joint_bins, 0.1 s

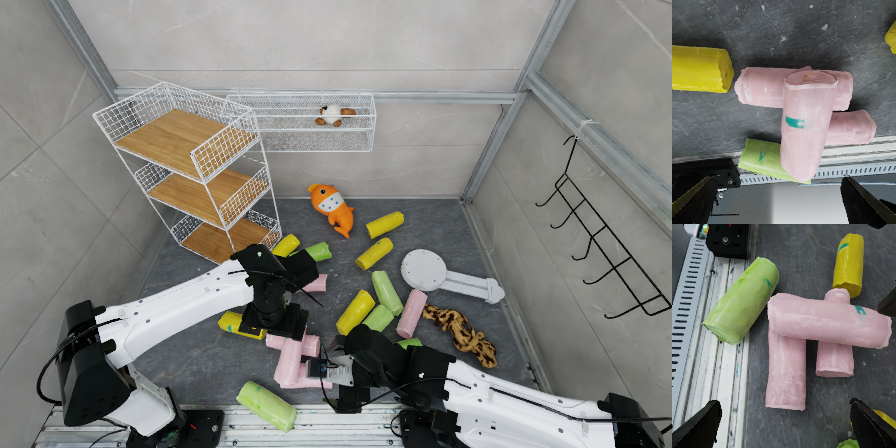R joints 63 54 31 -24 -12 -24, 90 -41 124, 10 68 -73, 99 -1 12, 88. L joints -51 98 83 -82 4 -41, 167 77 154, -12 3 -99, -17 -99 -1, 87. Camera -47 -54 801, 64 0 -77, 0 -100 0

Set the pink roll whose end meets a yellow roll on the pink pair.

done
